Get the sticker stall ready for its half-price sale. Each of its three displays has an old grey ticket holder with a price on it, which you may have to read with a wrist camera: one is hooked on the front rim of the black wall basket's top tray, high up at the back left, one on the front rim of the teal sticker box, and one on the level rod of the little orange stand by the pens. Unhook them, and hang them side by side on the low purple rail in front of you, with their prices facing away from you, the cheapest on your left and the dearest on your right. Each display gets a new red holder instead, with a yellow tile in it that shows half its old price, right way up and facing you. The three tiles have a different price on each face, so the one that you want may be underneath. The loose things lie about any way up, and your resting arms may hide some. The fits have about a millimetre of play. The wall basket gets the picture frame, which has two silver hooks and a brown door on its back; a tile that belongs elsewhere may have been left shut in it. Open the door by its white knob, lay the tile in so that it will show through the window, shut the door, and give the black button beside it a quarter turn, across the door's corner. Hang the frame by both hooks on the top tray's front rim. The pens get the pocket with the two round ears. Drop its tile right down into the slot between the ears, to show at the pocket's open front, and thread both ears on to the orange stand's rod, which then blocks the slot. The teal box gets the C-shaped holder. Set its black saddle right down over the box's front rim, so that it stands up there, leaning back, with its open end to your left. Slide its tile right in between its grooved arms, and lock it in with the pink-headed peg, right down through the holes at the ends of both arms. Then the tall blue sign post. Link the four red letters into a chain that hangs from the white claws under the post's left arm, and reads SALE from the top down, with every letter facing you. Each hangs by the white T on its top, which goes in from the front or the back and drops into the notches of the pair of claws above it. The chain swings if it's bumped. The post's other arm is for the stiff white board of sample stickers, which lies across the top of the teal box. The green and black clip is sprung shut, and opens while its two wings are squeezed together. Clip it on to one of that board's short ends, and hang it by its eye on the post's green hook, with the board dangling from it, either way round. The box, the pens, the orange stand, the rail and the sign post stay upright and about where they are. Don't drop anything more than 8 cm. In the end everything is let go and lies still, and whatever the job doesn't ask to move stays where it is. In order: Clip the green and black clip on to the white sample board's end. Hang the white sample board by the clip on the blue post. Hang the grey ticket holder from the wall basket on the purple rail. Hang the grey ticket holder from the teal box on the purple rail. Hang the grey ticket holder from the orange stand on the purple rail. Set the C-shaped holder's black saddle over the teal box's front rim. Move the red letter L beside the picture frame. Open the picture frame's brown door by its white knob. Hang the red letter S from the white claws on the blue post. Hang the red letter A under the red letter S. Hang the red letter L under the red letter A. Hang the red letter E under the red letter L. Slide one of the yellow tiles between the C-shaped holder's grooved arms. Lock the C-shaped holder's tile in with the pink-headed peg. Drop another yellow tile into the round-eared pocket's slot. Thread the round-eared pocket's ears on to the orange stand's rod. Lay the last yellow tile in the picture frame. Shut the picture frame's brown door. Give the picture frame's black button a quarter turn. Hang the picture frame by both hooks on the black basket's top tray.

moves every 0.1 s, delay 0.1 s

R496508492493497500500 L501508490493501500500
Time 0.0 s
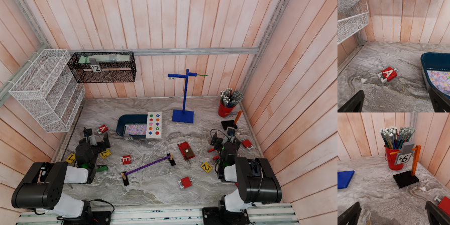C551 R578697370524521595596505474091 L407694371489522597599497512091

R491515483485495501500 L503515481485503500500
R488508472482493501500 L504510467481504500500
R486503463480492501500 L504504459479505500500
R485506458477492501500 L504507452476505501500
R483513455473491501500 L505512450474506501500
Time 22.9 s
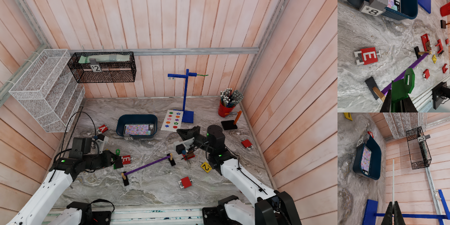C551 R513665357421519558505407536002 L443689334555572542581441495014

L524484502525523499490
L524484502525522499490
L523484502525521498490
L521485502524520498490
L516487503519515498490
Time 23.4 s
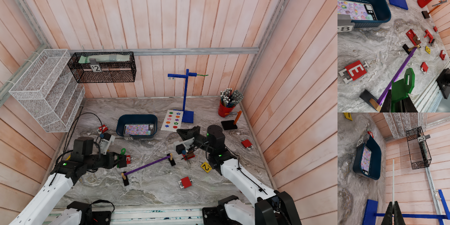C551 R513665357421519558505407536002 L450684334566562543575447461014

L515488502518514498490
L515489501517513498490
L515490501517513498490
L513491501515511498490
L513491501515511498490
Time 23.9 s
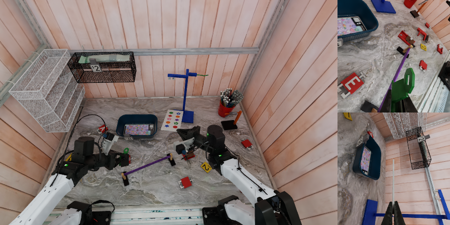C551 R513665357421518558505407536002 L453682334570557543571453447014

L515491501515511498490
L513492500513510498490
L511494501511507498490
L508495501508505498490
L507496501507505498490
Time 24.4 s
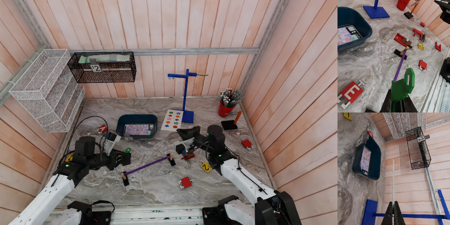C551 R513665357421518558505407536002 L456681335573553543567458438014

L506496501506504498490
L506496501506504498490
L505497501505503498490
L504497501504502498490
L502497501503501499490
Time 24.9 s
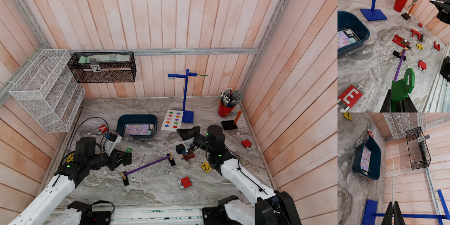C551 R513665357421518558505407536002 L457681335575550543564460435014

L501497500
hold
hold
hold
hold
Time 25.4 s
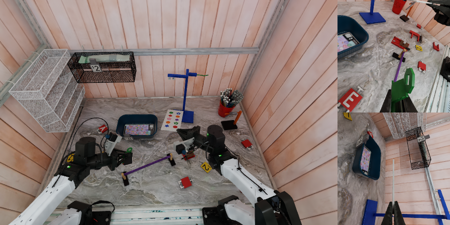C551 R513665357421518558505407536002 L458680335576549544564461433014

hold
L505498500505505500490
L510494499512510500490
L514491499517514500490
L516490500520516501490
L517489500522516500490
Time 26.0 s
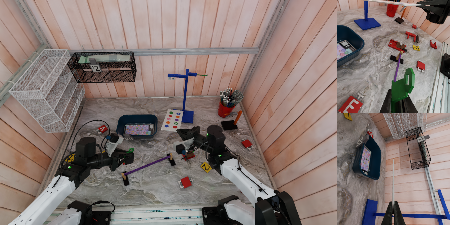C551 R513665357421518558505407536002 L461677334580543541556471422014

L517489501523516500490
L517488500524516500490
L517488501524516500490
L517488501525516499490
L517488500525515499490
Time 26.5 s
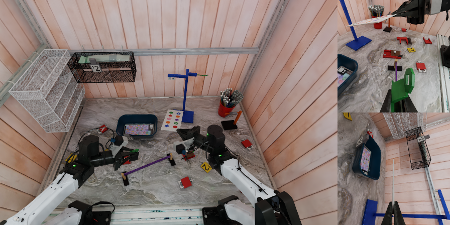C551 R513665357421518558505407536002 L467673334588533535539495408014

L517488500525515499490
L517487500526515498490
L516487501526514498490
L516486501526514498490
L516486500526514497490
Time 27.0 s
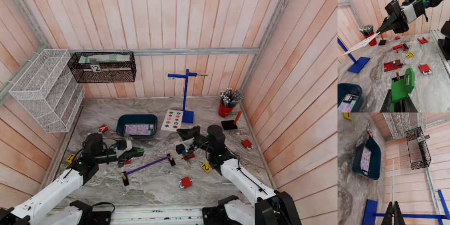C551 R513665357421518558505407536002 L473670333593524527523519405014

L517485500526513497490
L517483501527513497490
L517482501528513496490
L516480502528512495490
L516479503528512495490
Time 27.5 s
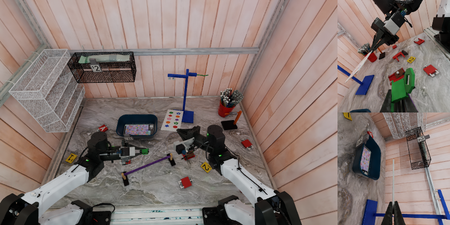C551 R513665357421518558505407536002 L479667332597515516507546411014

L517478502529512495490
L517478503529512494490
L517480502528511494490
L516482502527511494490
L516482502527510494490
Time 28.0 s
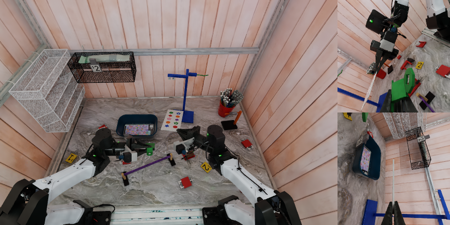C551 R513665357421518558505407536002 L485662331600507504498572431014

L516482502527510494490
L517484503527510493490
L518485504527510493490
L518492510520506495490
L517496514513503497490
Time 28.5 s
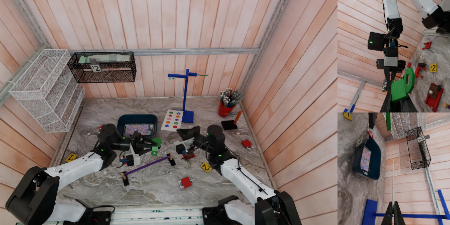C551 R513665357421518558505407536002 L492657331600500491496591458014

L517501518506500498490
L517503520
L512503516
L511502516
L510501516
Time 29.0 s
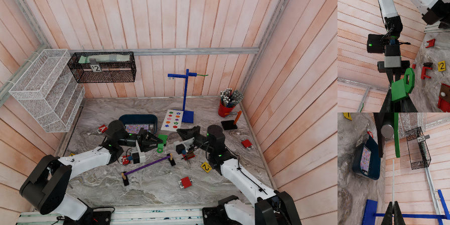C551 R513665357421518558505407536002 L497658334599499487497594466014

L512503518
L509504515498497501490
L509504514498497501490
L509503514499497501490
L510504516498497501490
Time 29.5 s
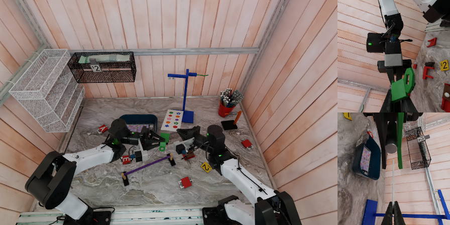C551 R513665357421518558505407536002 L499658336599498486497594467014

L510506517497497501490
L509506516497496501490
L507504514497496501490
L505502512498496501490
L504501511498497501490
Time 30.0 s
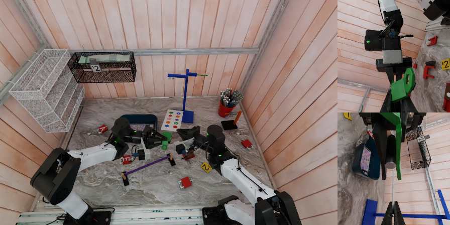C551 R513665357421518558505407536002 L501659338599498486497594467014

L504502511498497501490
L504503510497497501490
L504504510497497501490
L503504509497497501490
L502503506497498501490
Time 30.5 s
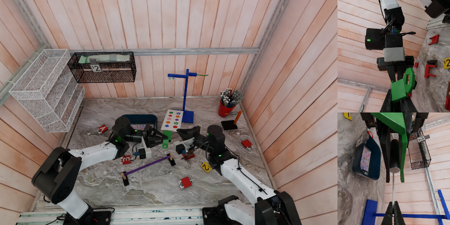C551 R513665357421518558505407536002 L502659340599498487497595468014

L501501503497499501490
hold
hold
hold
hold
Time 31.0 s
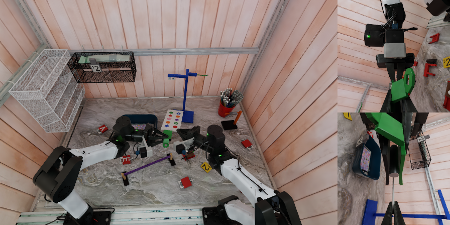C551 R513665357421518558505407536002 L503659341599499488497594466014

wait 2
L500500501
L501501502501499499490
L502501503
L502501503
L503500503
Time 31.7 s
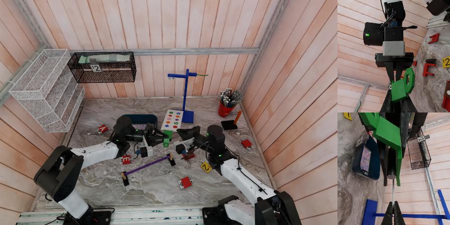C551 R513665357421518558505407536002 L503660342599499489497593464014

L503498504
L504498506
L504498506
L503499507
L503500507
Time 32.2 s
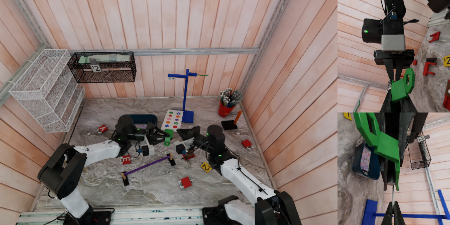C551 R513665357421518558505407536002 L504661344599499489497593464014

L503500507
L503500507
L503499507
L503499507
L501498505
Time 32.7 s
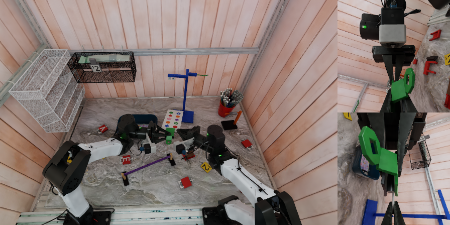C551 R513665357421518558505407536002 L506662347599499489497593464014

L500498503
L499498501
L499497501
L499497501
L500498501
L500498500
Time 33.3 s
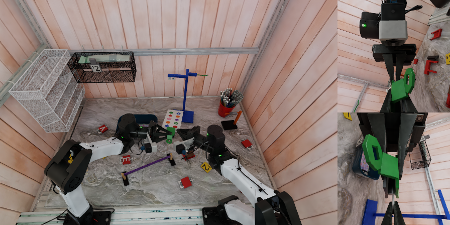C551 R513665357421518558505407536002 L506662348599499489497594465014

hold
hold
hold
hold
hold
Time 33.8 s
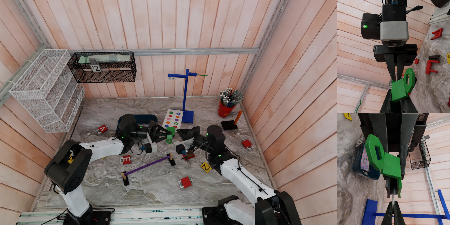C551 R513665357421518558505407536002 L506662348599498489498594466014

L500500500500500501532
L500501500499500501532
L500500500500500501523
hold
hold
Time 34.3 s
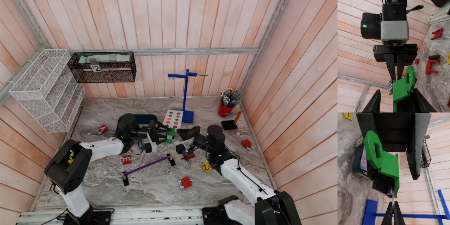C551 R513665357421518558505407536002 L506662348599498489498594465045

hold
L496499500
L493499500
L485498501
L477498502
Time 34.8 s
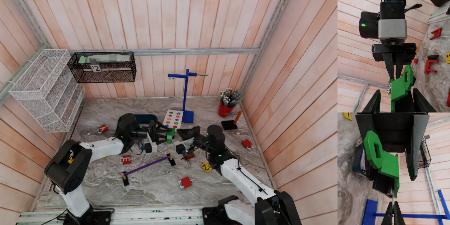C551 R513665357421518558505407536002 L506662348599499490497594465045

L472499500
L474498496
L478497492
L485496491501503499500
L487497492501503499500
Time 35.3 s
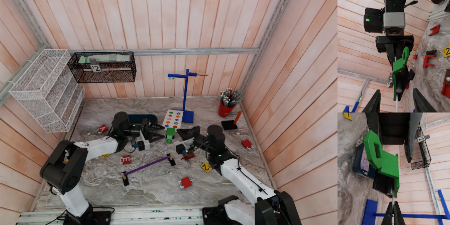C551 R513665357421518558505407536002 L498663351600499491498594465045

L488498492
L487498493
L486498494
L487497494
L487497493
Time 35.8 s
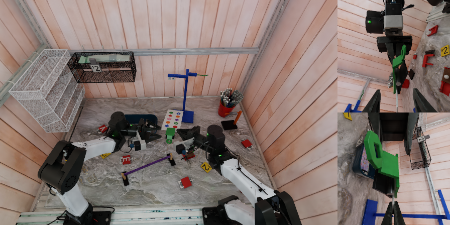C551 R513665357421518558505407536002 L494663351600499490498594466045

L490498492
L493498492
L495498492
L496498493
L496498493
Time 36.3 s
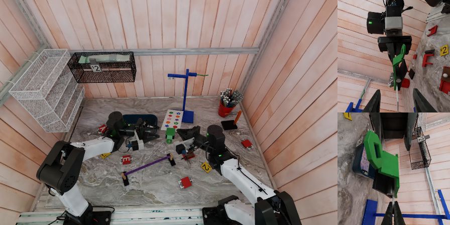C551 R513665357421518558505407536002 L493662351599499490498594466045

L496498493
L496498495
L497499497
hold
hold
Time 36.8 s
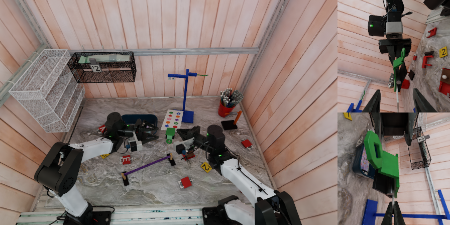C551 R513665357421518558505407536002 L491662349599498489498594466045

hold
hold
hold
R507497508498506504498 L497489511498493496520
R514494516495513507498 L493477521497486491520
R514494516496513507498 L493478520498486492511
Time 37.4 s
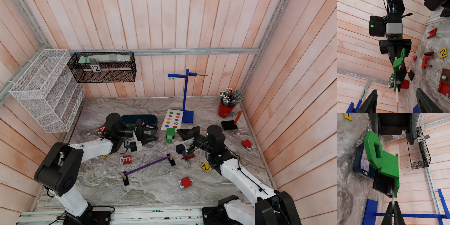C551 R514665358421518559506407537002 L491661350599497490499594465060

R519493521494516510498 L484483525493484491500
R524492525493518513498 L475490529488482491500
R520494521494515512498 L479493524489485492500
R523494523493516513498 L477493527488484491500
R524493524492517514498 L475492529487484490500
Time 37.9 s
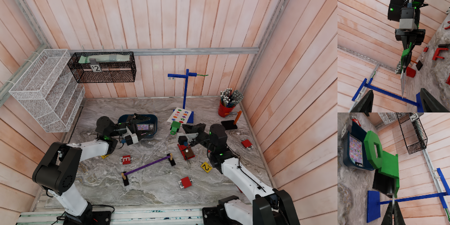C551 R520665365431516571522412542002 L483656358599488510515589458065

R521493520494515511498 L479495524489487492500
R522492522494516512498 L475495529488484491500
R524488525494517514498 L473496530486483490500
R520487522496515512498 L479498525488486492500
R523484524496516512498 L474496528487484491500
